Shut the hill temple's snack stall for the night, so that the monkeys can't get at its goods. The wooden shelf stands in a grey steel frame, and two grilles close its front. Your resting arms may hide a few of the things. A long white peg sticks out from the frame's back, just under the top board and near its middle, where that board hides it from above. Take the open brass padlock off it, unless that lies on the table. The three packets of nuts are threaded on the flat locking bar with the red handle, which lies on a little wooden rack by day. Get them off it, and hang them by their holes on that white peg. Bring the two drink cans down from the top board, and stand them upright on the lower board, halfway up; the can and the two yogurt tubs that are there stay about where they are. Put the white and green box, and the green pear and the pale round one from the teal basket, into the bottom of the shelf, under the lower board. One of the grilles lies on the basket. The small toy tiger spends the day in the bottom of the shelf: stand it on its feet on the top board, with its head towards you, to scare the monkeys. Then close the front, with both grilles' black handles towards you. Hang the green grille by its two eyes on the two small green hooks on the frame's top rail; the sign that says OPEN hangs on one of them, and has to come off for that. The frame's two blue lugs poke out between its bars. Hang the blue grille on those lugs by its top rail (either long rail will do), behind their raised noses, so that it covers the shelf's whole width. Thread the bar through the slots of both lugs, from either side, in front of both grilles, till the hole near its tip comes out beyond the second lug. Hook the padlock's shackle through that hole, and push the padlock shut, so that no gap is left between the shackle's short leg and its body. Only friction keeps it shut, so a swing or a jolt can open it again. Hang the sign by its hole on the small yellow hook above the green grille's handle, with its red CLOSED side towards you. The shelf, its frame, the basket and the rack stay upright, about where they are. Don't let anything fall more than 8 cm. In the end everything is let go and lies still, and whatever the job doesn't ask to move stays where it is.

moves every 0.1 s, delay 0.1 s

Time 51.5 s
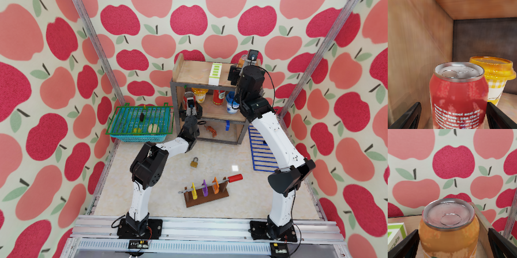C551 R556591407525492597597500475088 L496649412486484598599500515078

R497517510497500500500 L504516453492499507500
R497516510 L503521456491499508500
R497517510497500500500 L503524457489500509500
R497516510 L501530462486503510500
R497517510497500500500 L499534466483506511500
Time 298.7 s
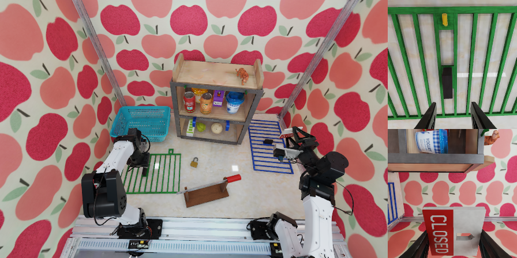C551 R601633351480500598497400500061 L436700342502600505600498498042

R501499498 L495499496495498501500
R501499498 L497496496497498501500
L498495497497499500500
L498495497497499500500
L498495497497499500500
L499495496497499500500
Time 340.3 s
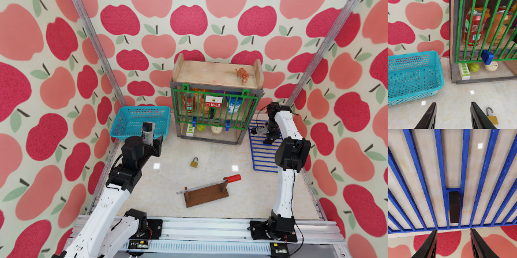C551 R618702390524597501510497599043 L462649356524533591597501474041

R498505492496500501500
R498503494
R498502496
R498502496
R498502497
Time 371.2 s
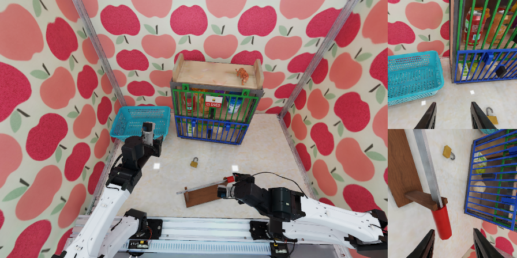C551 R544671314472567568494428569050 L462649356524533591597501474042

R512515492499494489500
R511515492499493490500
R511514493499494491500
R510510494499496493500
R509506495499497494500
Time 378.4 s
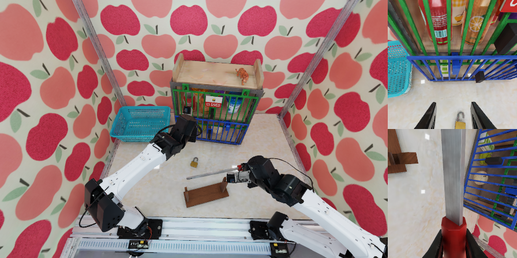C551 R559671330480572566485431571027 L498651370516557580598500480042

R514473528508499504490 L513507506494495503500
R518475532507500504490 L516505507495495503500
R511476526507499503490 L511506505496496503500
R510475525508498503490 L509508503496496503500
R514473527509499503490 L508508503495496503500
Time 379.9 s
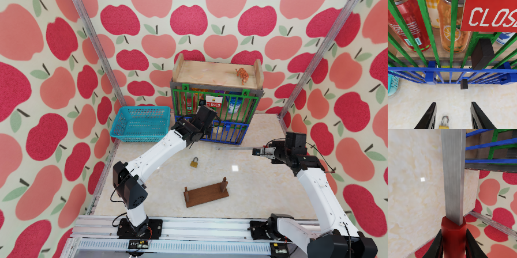C551 R596669355495573568499431573027 L513649375514562577599499483042

R521476526509500501490 L499507501498498503500
R523476528509500501490 L499507501498498503500
R529476531509501501490 L499506501499498503500
R524477527509501500490 L499506501499498502500
R523477526509500500490 L499506501499498502500
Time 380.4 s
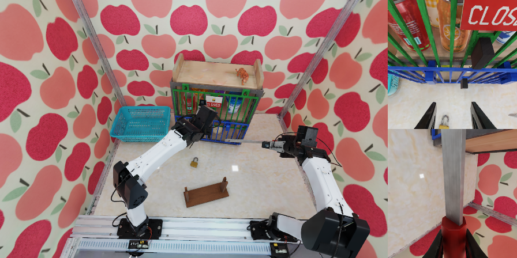C551 R608669362499572569504431572027 L513650375514563577599499483042

R524477527508500500490 L499506501499498502500
R525477529508500500490 L499506501499498502500
R528478529508502500490 L499506501499498502500
R526479528508502500490 L499506501499499502500
R521481525507503500490 L499505500
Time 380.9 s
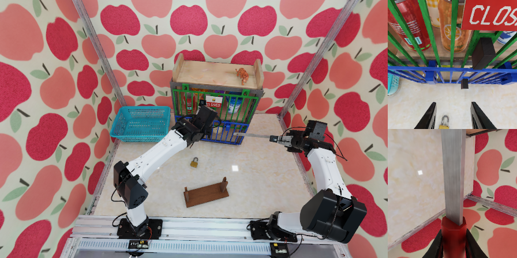C551 R620669370503572569508431572027 L513650375512563577599500484042

R517483523506504500490 L499503500
R501485517505502501490 L499502500
R491486512505501501490
R486486509505501501490 L499502500
R485487508505501501490
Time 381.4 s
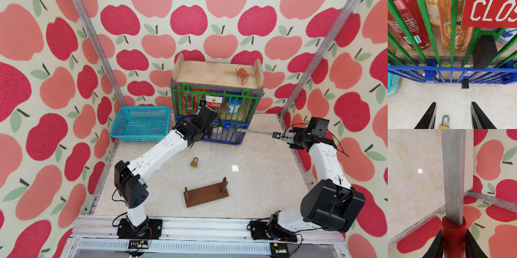C551 R623670373504573569510431572027 L513651375512563576599500484042

R487488507505500501490
R489489505504500501490
R490490505504500501490
R489490505504500501490
R488491504504500501490
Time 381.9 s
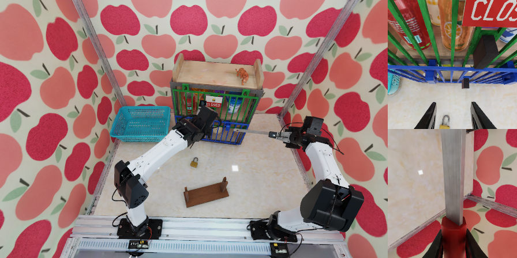C551 R619671374503573568509432572027 L513651375512563576599500485042

R490491504504500502490
R492489504504500501490
R495487504505500501490
R496487504505501501490
R496487504505501501490
R496486504505501501490
R496486505505500501490
R496486505505500501490
R496486505505500501490
R496486505505500501490
R496486505505500501490
R496486504505500501490
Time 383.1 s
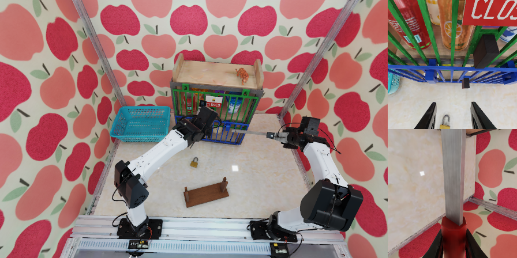C551 R617672374502574568509433573027 L513651375512564576599500485042

R497487504504500500490
R498488503504500500490
R499489502503500500490
R499489502503500500490
R499489502503500500490
R499489502503500500490
R499489502503500500490
R499489502503500500490
R499489502503500500490
R499490502503500500490
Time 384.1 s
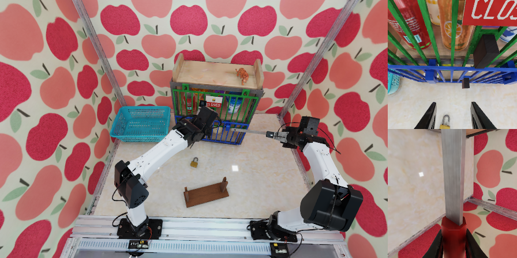C551 R616671375502573569510432572027 L513651375512564576599500485042

R499491502
R500494502
R500496501
R500497501
R500497501
R498497501
R496497502
R494497502501499500490
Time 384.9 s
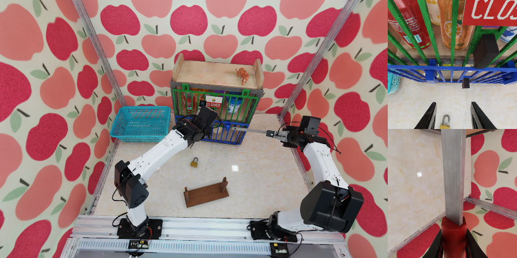C551 R616669375502572570511430571027 L513651375512564576599500485042

R493497501
R496497501
R499497500
R502499500
R503499500
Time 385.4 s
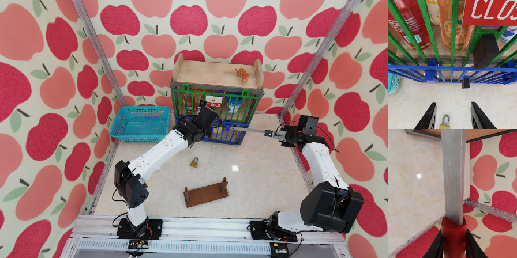C551 R613669376500571570510430571027 L513651375512564576599500485042

R503500500
R503500500
R503500500
R503499500
R503500500
R503500500
R503500500
R503499500
R503500500
R502500500
R502500500
R502500500
R502500500
R502500500
R502500500
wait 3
R499500500
R497500500
R494500501
R491500501
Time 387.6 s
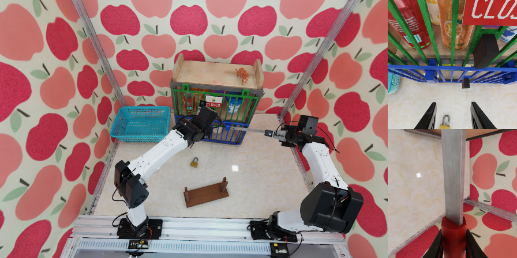C551 R614668376502571570510430570027 L513651375512564576599500485042

R491500501
R492501501
R492501500
R489502501
R489503501
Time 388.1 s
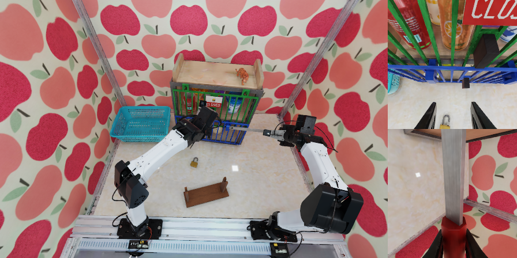C551 R612668376502571571509429570027 L513651375512564576599500485042

R487504502
R489505501499501503490
R491505501
R489505501
R489505501
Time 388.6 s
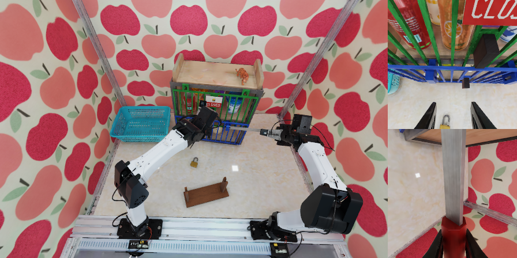C551 R608667377502571571509429570027 L513651375512564576599500485042

R491504501
R491504501
R491504501
R489504501
R489504501
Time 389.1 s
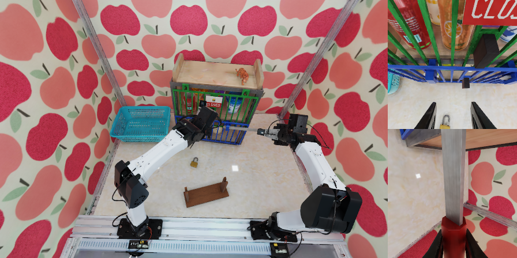C551 R605667377502571571509430570027 L513651375512564576599500485042

R489504501
R492504500
R492504501
R491504501
R490504502
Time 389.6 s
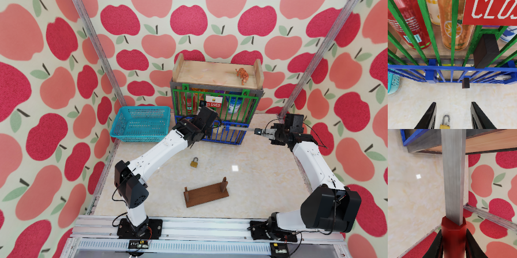C551 R601668378501571570509430571027 L513651375512564576599500485042

R490503502
R490503503
R491503503
R491503503
R491502504
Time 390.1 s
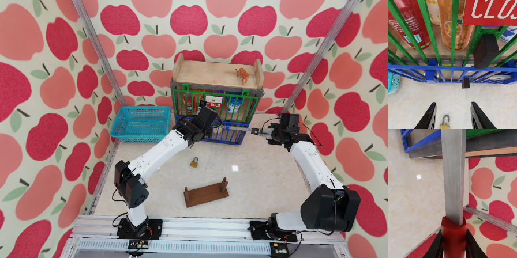C551 R598668378502571570509430571027 L513651375512564576599500485042

R491501505
R490501506501501501490
R490500507
R490500508
R491500508
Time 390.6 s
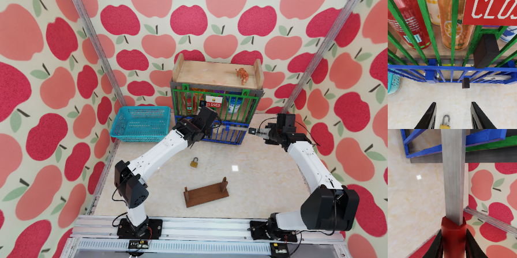C551 R595668378502571570509430571027 L513651375512564576599500485042

R490500508
R490500508
R489500509
R488500509
R490500509
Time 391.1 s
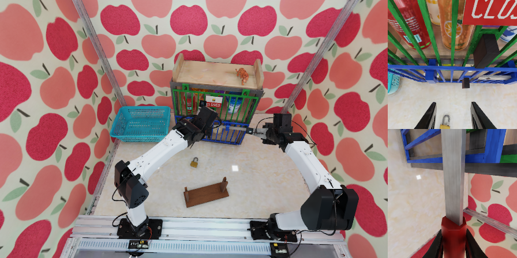C551 R592667378503571571509429570027 L513651375512564576599500485042

R490501508
R489501508
R488501508
R487502508
R488501508
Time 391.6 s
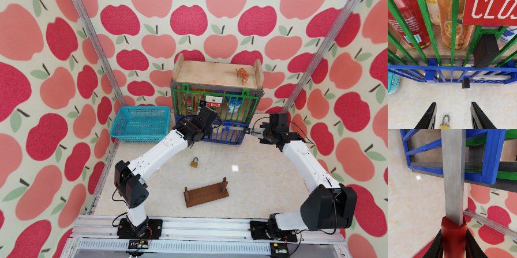C551 R588667379503571571509429570027 L513651375512564576599500485042

R490502508
R490502508500500502490
R489502508
R488502508
R487502507
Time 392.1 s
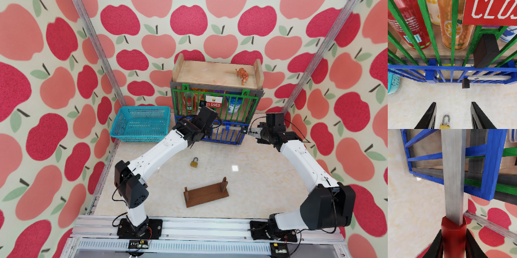C551 R585668379502571571509430570027 L513651375512564576599500485042

R487502507
R489502507
R489502507
R488502507
R487502508
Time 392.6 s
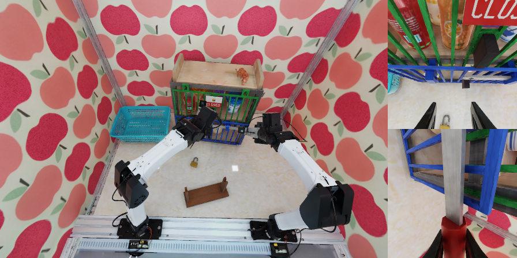C551 R582668379502571571510429570027 L513651375512564576599500485042

R486502508
R486502508
R489502507
R489502507
R489502507
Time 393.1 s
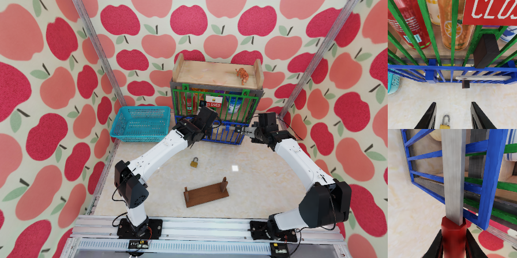C551 R579668380502571571510429570027 L513651375512564576599500485042

R487501508
R487501508
R486501508
R486502507
R483502508
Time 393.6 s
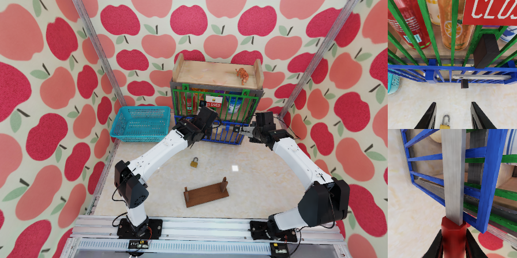C551 R577667380503571570510430571027 L513651375512564576599500485042

R480503508501498503490
R478503508501497503490
R475503509501496503490
R472504508501496504490
R471504509501495504490
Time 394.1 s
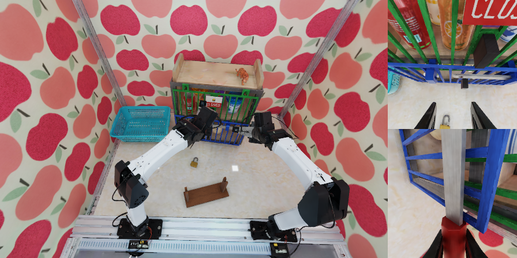C551 R577667379507571570511430571027 L513651375512564576599500485042

R472504510501494504490
R472504510501493505490
R472504510501493505490
R472504510501492505490
R472504510501492505490
R472504510501492505490
R472504510501492505490
R472504510501492505490
R482503509503492506490
R492502507505491506490
R497503505505492506490
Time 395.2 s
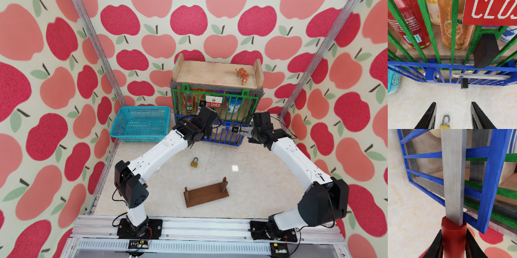C551 R577668379508571570511430570027 L513651375512564576599500485042

R501504502504494505490
R493500503503496503490
R487498504502496501490
R484497505502497501490
R484498505501498501490
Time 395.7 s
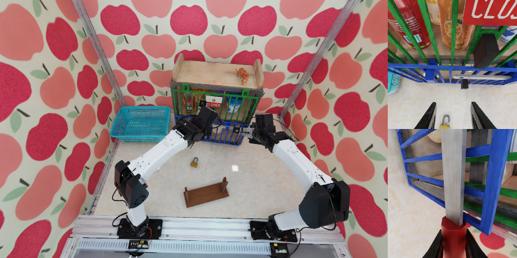C551 R577669380504569572512428569027 L513651375512564576599500485042

R482499504
R481499504500497501490
R478500505500496502490
R476500507500496502490
R473500508501495502490
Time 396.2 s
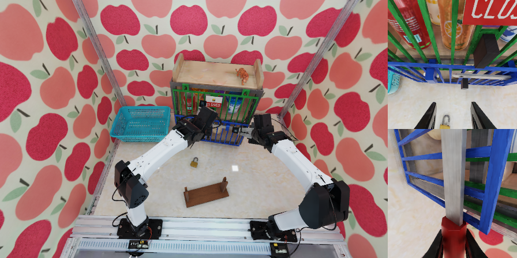C551 R577668379507570571512428569027 L513651375512564576599500485042

R472501509501494503490
R473501510502493503490
R473501510502492503490
R473501511502492504490
R472501511502492504490
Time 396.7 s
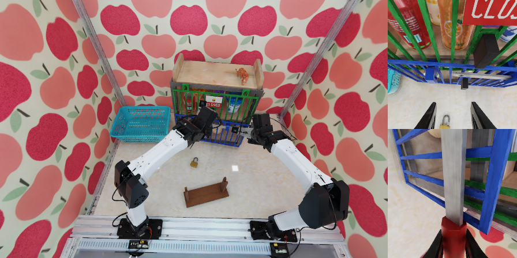C551 R577668379509570571513429569026 L513651375512564576599500485042

R472501511502492504490
R473501511502492504490
R473501511502492504490
R472501511502492504490
R479502509502491504490
R484502508502490504490
R488503507502489504490
R490503506502489504490
R492503505501491503490
R495502504501494502490
R497502503501496502490
